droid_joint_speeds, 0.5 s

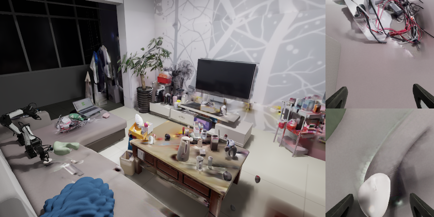R joints -85 97 57 -34 -18 -64, 80 -538 57, 33 -23 -91, -35 -93 11, 82. L joints 26 64 65 -52 17 20, 286 286 247, 66 0 -75, 1 -100 0, 94. Camera -313 -2601 1367, 71 59 -39, 64 -77 0

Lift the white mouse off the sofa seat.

[0.00, 0.12, -0.01, 0.02, -0.01, 0.01, 0.13, 0.00, 0.00, 0.00, 0.00, 0.00, 0.00, 0.00]
